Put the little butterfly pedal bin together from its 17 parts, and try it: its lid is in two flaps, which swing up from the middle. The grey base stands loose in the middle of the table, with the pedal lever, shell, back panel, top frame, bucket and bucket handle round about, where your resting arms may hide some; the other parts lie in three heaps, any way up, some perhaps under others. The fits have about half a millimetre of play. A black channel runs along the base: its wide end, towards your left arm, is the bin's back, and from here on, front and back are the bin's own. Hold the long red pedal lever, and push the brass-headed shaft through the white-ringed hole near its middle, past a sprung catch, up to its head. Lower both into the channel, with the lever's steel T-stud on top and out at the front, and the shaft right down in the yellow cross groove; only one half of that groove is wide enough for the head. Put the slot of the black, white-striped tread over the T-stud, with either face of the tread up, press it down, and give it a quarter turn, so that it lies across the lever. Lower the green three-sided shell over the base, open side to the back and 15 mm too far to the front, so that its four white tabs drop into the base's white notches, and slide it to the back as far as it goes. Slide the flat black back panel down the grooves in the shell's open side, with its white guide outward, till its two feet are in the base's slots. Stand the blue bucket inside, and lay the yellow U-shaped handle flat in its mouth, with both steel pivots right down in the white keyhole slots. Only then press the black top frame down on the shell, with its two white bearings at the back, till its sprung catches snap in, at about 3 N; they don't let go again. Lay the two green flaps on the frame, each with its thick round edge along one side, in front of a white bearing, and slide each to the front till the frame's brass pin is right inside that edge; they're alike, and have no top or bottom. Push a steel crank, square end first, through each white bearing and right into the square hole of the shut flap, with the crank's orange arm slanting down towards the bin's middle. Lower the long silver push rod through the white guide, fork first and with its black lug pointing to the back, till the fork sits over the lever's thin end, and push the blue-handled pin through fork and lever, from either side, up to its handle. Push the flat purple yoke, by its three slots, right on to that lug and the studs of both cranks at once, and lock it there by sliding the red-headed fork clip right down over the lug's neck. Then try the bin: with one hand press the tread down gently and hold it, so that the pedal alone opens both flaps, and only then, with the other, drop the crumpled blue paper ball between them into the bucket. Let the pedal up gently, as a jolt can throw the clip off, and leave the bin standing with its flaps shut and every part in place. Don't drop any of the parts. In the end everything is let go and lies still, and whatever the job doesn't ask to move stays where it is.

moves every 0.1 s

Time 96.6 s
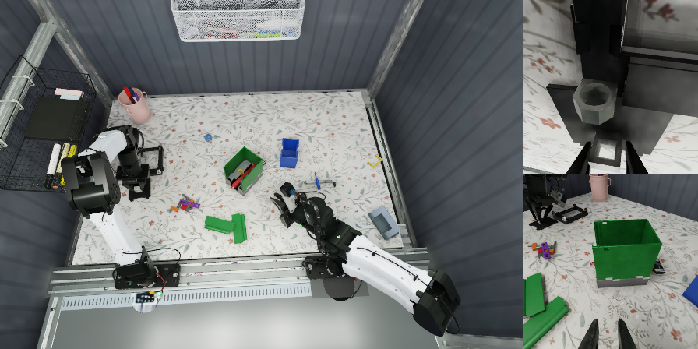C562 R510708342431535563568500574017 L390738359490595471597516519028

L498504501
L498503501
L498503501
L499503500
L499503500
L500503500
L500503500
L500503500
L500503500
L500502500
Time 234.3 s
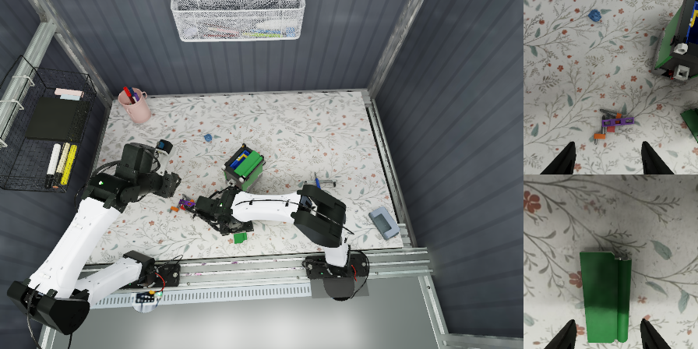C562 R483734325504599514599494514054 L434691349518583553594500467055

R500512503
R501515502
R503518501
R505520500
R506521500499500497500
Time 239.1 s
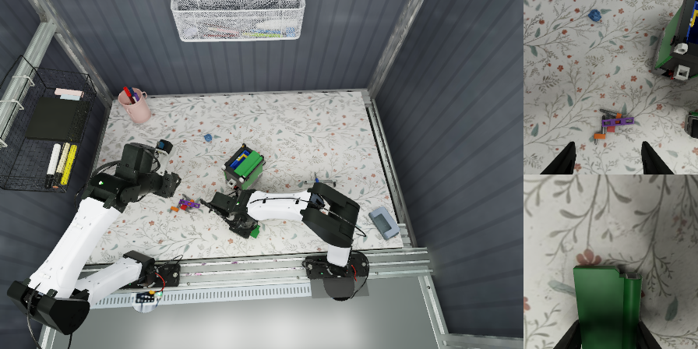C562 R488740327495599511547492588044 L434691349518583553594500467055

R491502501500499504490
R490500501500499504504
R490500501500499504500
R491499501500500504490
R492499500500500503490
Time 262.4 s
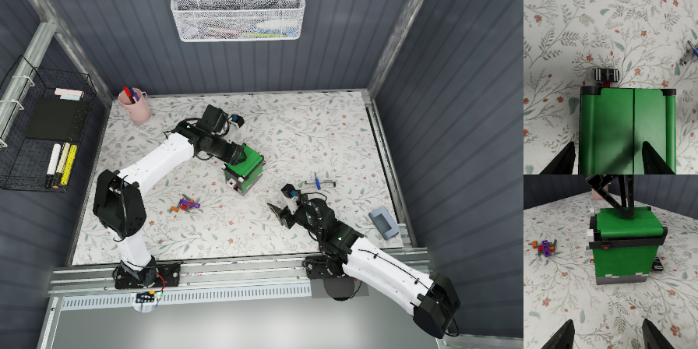C562 R511709341431536563567500574058 L483707378547584525577474442056

L499501498
L498502497
L498502497
L498502496
L498493496
L498484496
L495477495498500501500
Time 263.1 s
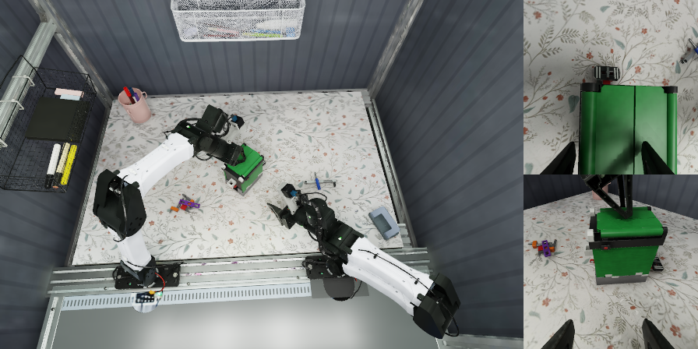C562 R511709341431536563567500574058 L482706378547585524577474442055

L492470495498499502500
L480479487496498504500
L469492478493496507500
L468499476492496507500
L465501473492496508511
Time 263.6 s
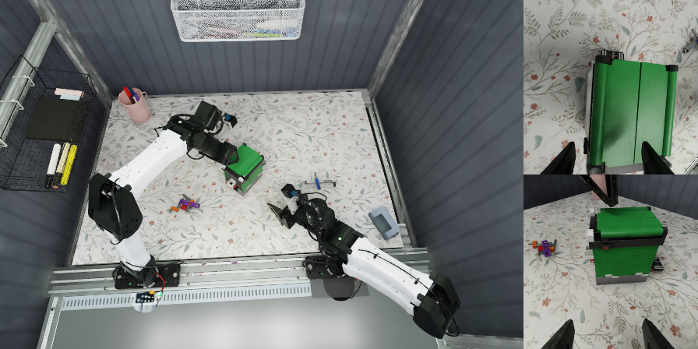C562 R511709341431536563567500574058 L476704374542589519580473447058

L463502472493496509512
L461504470493496509507
L459505468492496510517
L460506468492496510516
L461507469492496510509
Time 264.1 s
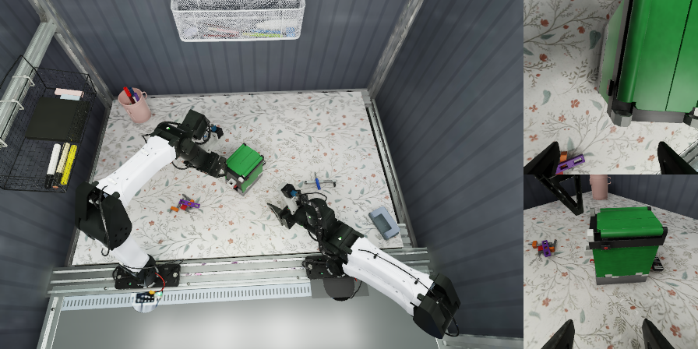C562 R511709341431535563567500574058 L463708363533594510586475455082

L461510468490496511511
L461511468489496512511
L464511471489496511506
L464514471488496512500
L464515472486496513500
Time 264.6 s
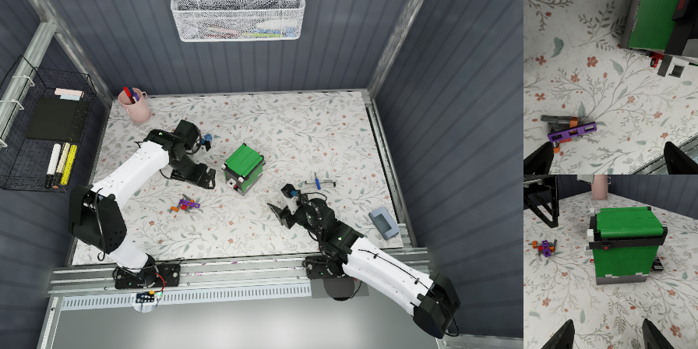C562 R511709341431535563567500574058 L451715354523597498591478464093

L465519477484495515500
L468521482482495516500
L475520486484497513500
L478517487485497512500
L481510489488497511500
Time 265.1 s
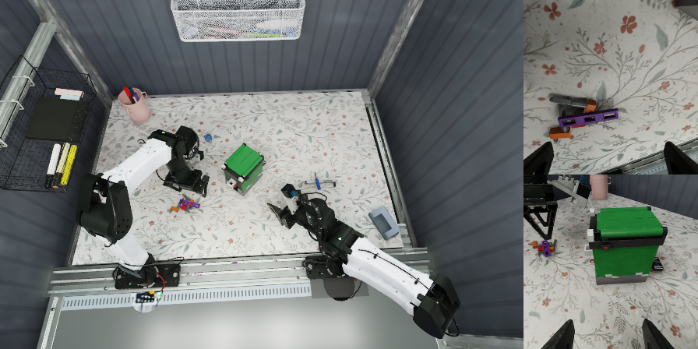C562 R511709341431535563567500574058 L443723350512598482595483473093

L482508490489497510500
L484507491489498510500
L487502492492498508500
L490500492494499506500
L491500492495499505500
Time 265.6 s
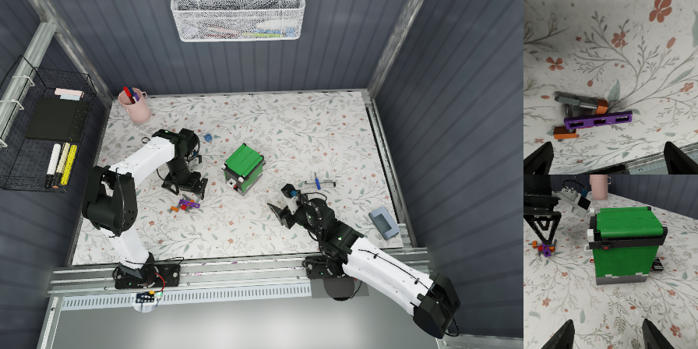C562 R511709341431535563567500574058 L440727349507596475596487476093

L491502491495499505500
L491505491494499506500
L491507490494499506500
L492506490495500505500
L492503491496500505500
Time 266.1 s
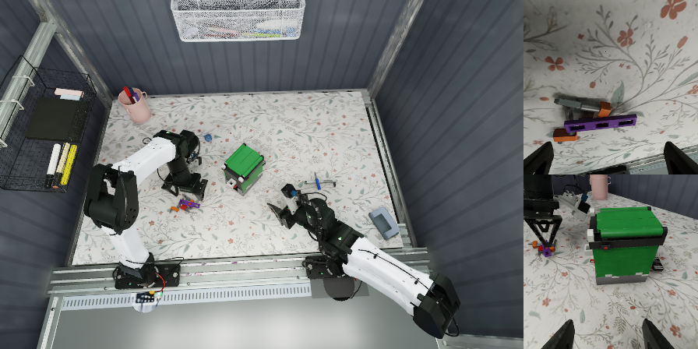C562 R511709341431535563567500574058 L439729349506596473596487477093

L493501492496500504500
L493500493497500504500
L493500493496500504500
L493500493496500504500
L494499492496500504500
L495499493497500503500
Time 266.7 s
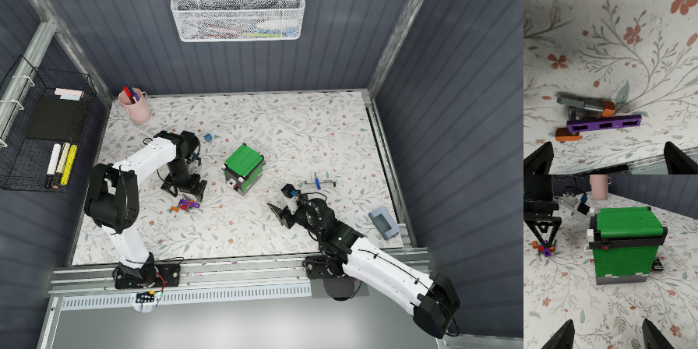C562 R511709341431535563567500574058 L438730348504596471597489477093

L497498494497500502500
L498498496
L499499497
hold
hold
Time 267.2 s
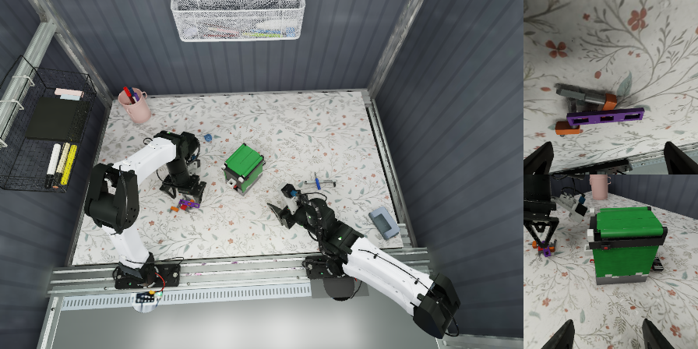C562 R511709341431535563567500574058 L438729346503595469597490477093

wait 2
L501504500506500501500
L502508499511501503500
L502511499516501504500
L504507505521502503500
L506502512520501501500
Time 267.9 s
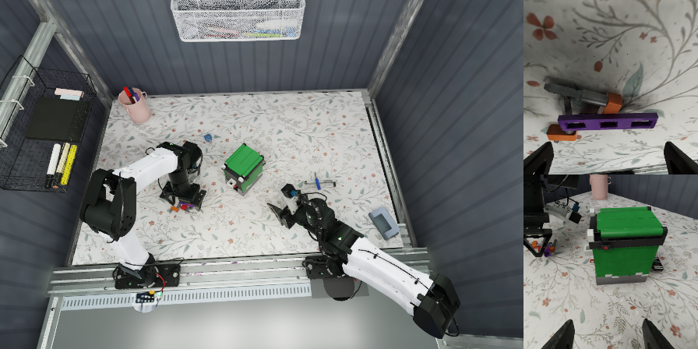C562 R511709341431535563567500574058 L436734342496597475597497475093

L505502515516500500500
L505503516511500499500
L505505512508500498500
L505504509507501498500
L504505507506501498500
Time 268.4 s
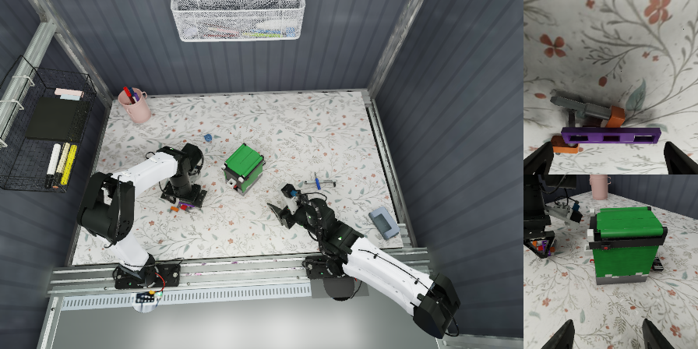C562 R511709341431535563567500574058 L437736344495598482597500476093

L504506507505501498500
L505503507505501498500
L505502507505501498500
L504501506504501499500
L504501506504501499500
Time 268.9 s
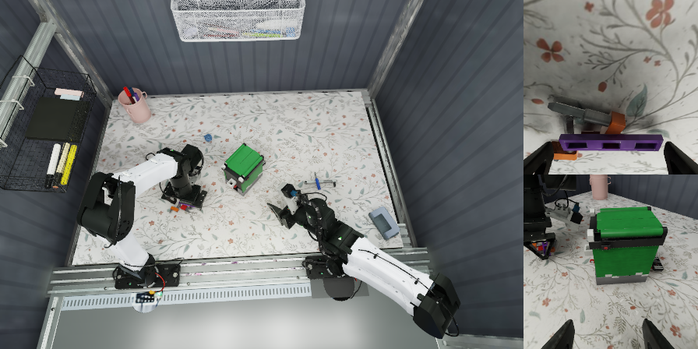C562 R511709341431535563567500574058 L437737344496598483597500476093

L504500506504501499500
L504500506504501499500
L503500504503501499500
L503500503
L501499502
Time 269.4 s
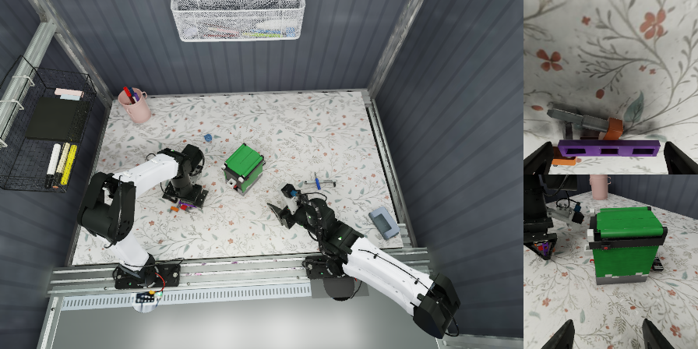C562 R511709341431535563567500574058 L437738345496599486597500475093

L501499501
hold
hold
hold
hold
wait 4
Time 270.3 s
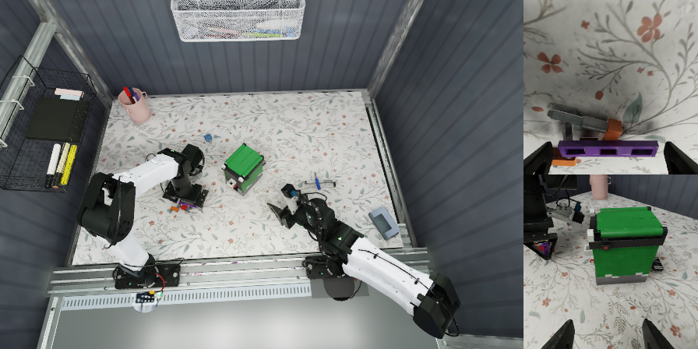C562 R511709341431535563567500574058 L438737345496599486597500475093

hold
hold
hold
L500499500500500500476
L500500500500500500476
L500500500500500500487
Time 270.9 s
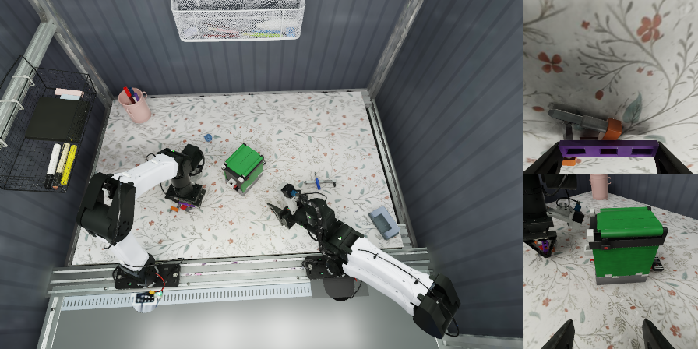C562 R511709341431535563567500574058 L438737345497599487597500475076

L500500500500500500493
L500500500500500500493
L500500500500500500493
L500492500
L500484500
L500480495500501500490
L502478492500503500490
L502485478500507500504
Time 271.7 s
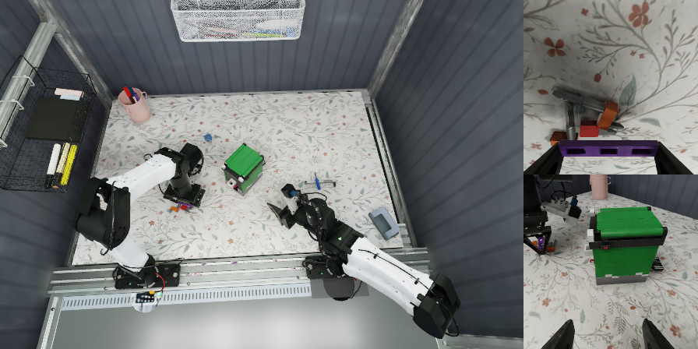C562 R511709341431535563567500574058 L438733343497599488596500473076

L501492466499510501500
L499499467498509501490
L496504467497510502490
L496507472498510501504
L496508472498510501500
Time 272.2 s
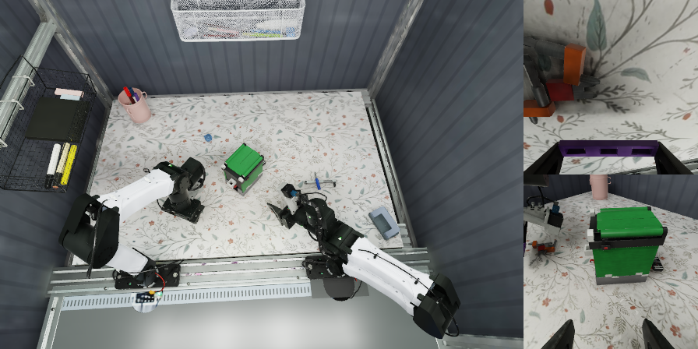C562 R511709341431535563567500574058 L438733330494599486592500462076

L498505482499508500490
L499507489501506500490
L500509492501505499504
L499510492500505500500
L501509498501503499490
